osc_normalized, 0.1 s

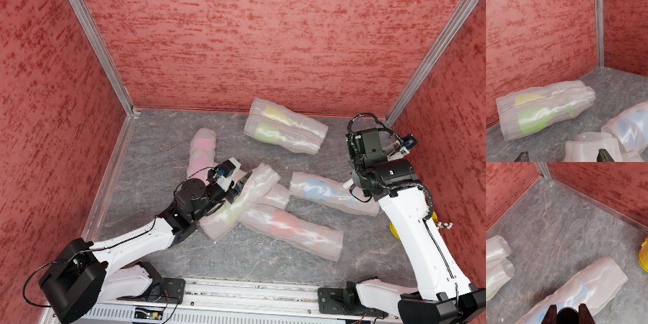R 309 -318 299, 59 -47 -66, -74 -64 -20, 17. L 304 44 251, 76 -65 -6, -65 -75 -14, 49. Camera -108 20 941, 53 3 -85, 6 -100 0

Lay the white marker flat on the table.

[0.016, 0.110, 0.015, -0.024, -0.035, 0.157, 1.00, -0.014, -0.084, 0.005, 0.007, -0.026, -0.049, -0.01]
